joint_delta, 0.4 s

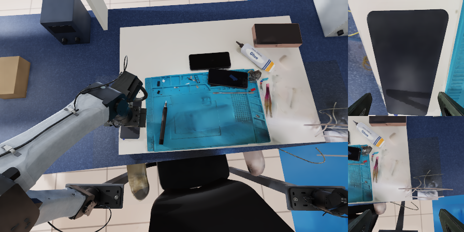R joints -13 78 97 -83 -7 -12, 280 -443 297, 45 2 -89, 1 -100 -1, 92. L joints -25 103 64 -54 -3 -24, 273 283 27, -1 8 -100, -2 -100 -8, 92. Camera 162 109 619, 21 1 -98, 1 -100 0

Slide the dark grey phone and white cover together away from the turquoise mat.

L500511483527500501500
